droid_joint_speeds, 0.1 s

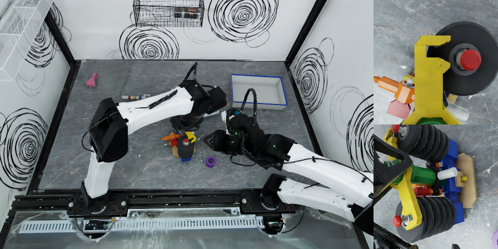R joints 51 47 32 -25 -2 58, 173 -87 169, 46 61 -64, 8 -75 -66, 29. L joints -60 115 104 -79 -21 -93, 246 4 155, 31 19 -93, 55 -83 1, 45. Camera -196 20 860, 53 -4 -85, -3 -100 3

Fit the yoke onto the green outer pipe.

[0.00, 0.00, 0.00, 0.00, 0.00, 0.00, 0.69, -0.02, -0.03, 0.00, 0.00, -0.01, 0.04, 0.64]
